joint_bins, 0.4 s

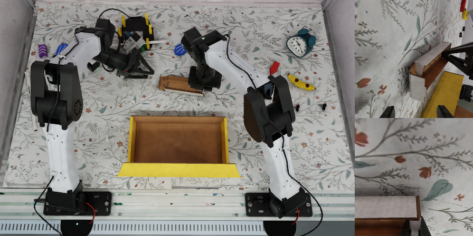R joints 30 136 113 -73 0 39, 377 -86 20, -7 -6 -100, -16 -98 7, 8. L joints -7 138 105 -59 57 5, 424 108 47, -12 -83 -55, -13 -53 84, 42. Camera -6 11 867, 31 -1 -95, 1 -100 1

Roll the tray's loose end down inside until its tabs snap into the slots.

127 128 127 124 131 128 3 129 129 129 125 129 128 119
